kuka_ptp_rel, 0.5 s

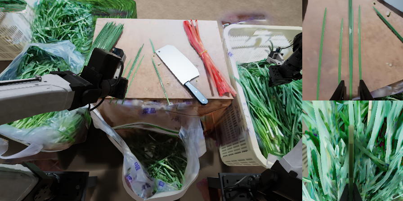R joints -25 141 104 -57 4 -25, 395 -511 -47, -8 -3 -100, -2 -100 3, 7. L joints -32 94 46 -7 -7 -13, 336 122 48, 55 -20 -81, -31 -95 2, 25. Camera 40 11 561, 41 0 -91, 1 -100 0

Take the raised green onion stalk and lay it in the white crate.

R: PTP_REL {A1 -0.14, A2 3.47, A3 2.13, A4 -0.27, A5 0.13, A6 -0.47}
R: GRIP(4.9)
L: PTP_REL {A1 0.09, A2 1.88, A3 0.98, A4 -0.31, A5 0.01, A6 0.07}
L: GRIP(25.6)
